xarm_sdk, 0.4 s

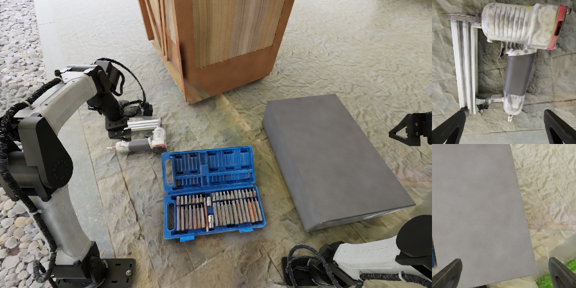R 269 -483 321, 48 -4 -88, -2 -100 3, 94. L 430 296 114, 11 -7 -99, -96 -26 -9, 86. Camera -6 7 684, 55 -4 -84, -1 -100 4
right.set_servo_cartesian([268.6, -482.6, 320.8, 178.1, -28.7, -0.4])
right.set_gripper_position(850)
left.set_servo_cartesian([429.8, 295.8, 113.7, -174.6, -5.4, -75.6])
left.set_gripper_position(781)

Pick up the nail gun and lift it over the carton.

left.set_servo_cartesian([425.3, 293.9, 104.1, -177.3, -2.7, -82.5])
left.set_gripper_position(778)
